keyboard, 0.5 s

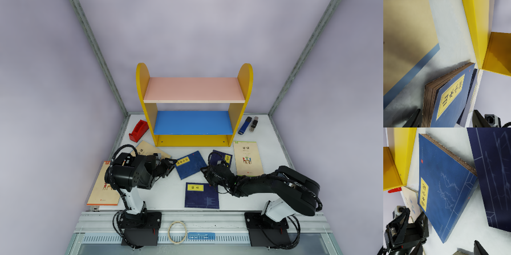R 78 836 358, -60 60 54, 44 80 -40, 50. L -100 863 423, 67 47 58, 36 -88 30, 49. Camera 894, 1 77 64, 100 -1 0

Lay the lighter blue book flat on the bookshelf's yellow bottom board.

R> x1 L> d22 r2 w15 k1 e1
